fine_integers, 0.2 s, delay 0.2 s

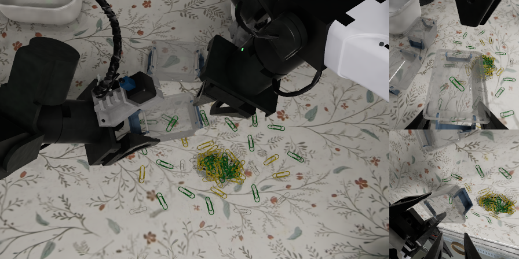R 257 -44 137, -4 46 -89, -29 -86 -43, 25. L 251 40 74, 21 -78 -59, -96 -27 1, 56. Camera 3 3 704, 36 -5 -93, -1 -100 5
25669,-4406,13732,-26490,3748,1498,2497,25061,4039,7386,19095,-14440,9575,5567

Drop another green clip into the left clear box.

23922,-13868,11088,-28484,-7290,-450,2606,25065,4039,7391,19096,-14447,9588,1422
